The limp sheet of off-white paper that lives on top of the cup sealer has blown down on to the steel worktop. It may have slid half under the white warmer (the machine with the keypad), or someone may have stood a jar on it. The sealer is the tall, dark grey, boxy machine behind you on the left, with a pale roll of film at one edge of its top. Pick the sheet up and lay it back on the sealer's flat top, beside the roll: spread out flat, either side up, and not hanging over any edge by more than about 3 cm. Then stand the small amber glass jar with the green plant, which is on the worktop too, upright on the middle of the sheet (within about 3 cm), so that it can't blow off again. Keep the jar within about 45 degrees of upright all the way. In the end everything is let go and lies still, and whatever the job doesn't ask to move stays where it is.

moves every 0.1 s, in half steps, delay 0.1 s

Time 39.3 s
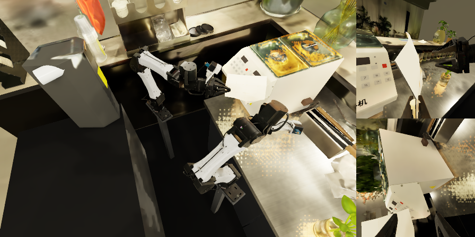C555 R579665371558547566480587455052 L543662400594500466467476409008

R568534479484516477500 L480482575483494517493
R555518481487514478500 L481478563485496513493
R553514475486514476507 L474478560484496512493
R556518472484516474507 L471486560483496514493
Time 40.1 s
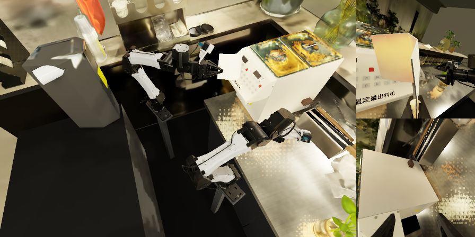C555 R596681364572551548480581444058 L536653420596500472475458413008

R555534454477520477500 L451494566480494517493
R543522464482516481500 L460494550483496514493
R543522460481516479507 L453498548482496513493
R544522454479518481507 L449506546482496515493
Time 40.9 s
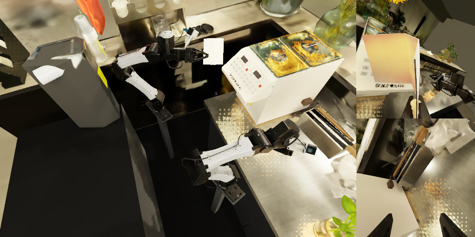C555 R609697352581553524474570433065 L520645437598499479483440422008

R534536437473520482500 L450502557479484515493
R532542434471522484507 L453498565480478514493
R529538430468522483507 L454496567482476513493
R528532432470522482500 L462494564484474512493
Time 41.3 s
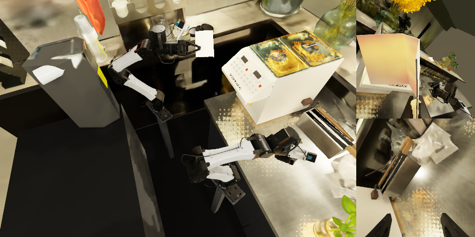C555 R613708343584554508468561428071 L512640447600499490492432427008

R538522429469522480500 L459494563483472510493
R551514430468522479500 L455494564483470510493
R554506438468520479500 L455498558484472509493
R561502437467520477507 L448496554483470507493
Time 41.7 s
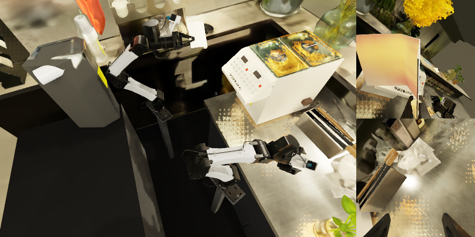C555 R619715332586550491462552423071 L505635458600498508504427432008

R565502437464520477507 L444498549481470508493
R561494437468520476500 L446500545483472507493
R559492434466520475500 L440500547482468505493
R556492426463522475500 L437504542479468505493
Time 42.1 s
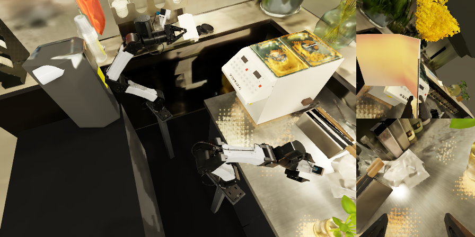C555 R628722323586545477457541420078 L496631466597498525514422439008

R544492434467520477500 L445508529482474505493
R535496429465522478508 L437504522482472503493
R529494423462524478508 L433508516480472502493
R523490432469522480500 L443510513482476503493
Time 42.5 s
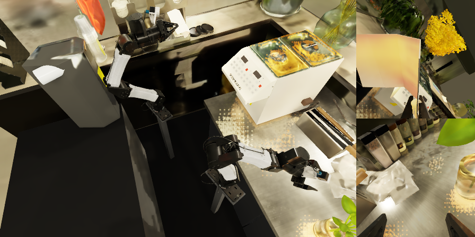C555 R634727313585536462451530419085 L487627470592498539520417447008

R514494429467526481500 L432510518480468499493
R506492425465528481500 L423514523480460499493
R500492434470524485500 L434516524481460501493
R488498430469528487507 L435516519483460500493
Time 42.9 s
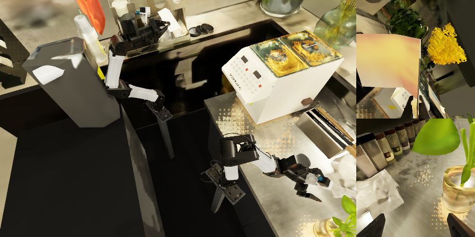C555 R636733302580528447442519421085 L476625472584496554524413457008

R480492426465530485507 L443516516482462498493
R479494436471526486500 L458520513483470500493
R468500434471528491500 L462516519485468496493
R460490433470530489500 L466516529484464494493
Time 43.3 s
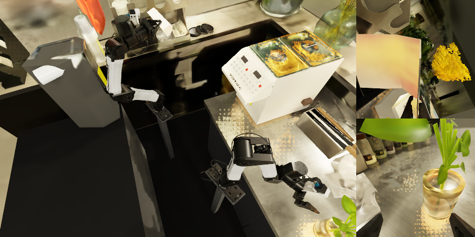C555 R633737292573520435433509427092 L469623473574496567527410465008

R468486447475526488500 L474516526487468495493
R467488457480522492500 L470510526488464494493
R473478468481518491500 L466506529489462491493
R478480476486512490500 L458500530491456487493
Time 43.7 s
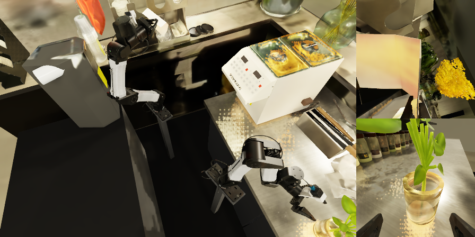C555 R629737285566511426425503434092 L463623477558495581528407474008

R482488485491508494500 L458498530490454485493
R490488492495506496500 L455498529491454484493
R491488494497504495500 L454494528493454483493
R492490496 L456496528493456483493
